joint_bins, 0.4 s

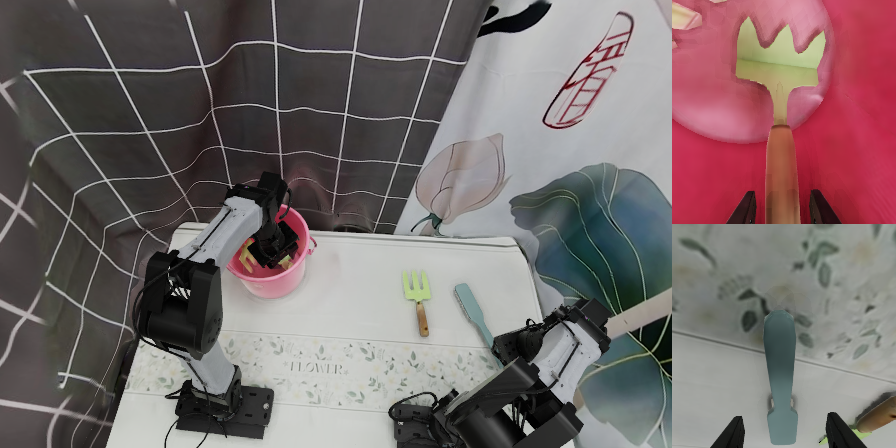R joints -49 74 46 -58 -12 108, 163 -361 82, 21 10 -97, -40 92 1, 50. L joints -9 98 73 -63 12 -54, 307 149 105, 1 -21 -98, 70 -69 16, 34. Camera -86 5 913, 53 3 -85, 10 -99 2

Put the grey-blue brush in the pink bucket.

121 128 123 141 108 119 134 130 126 140 105 130 131 95
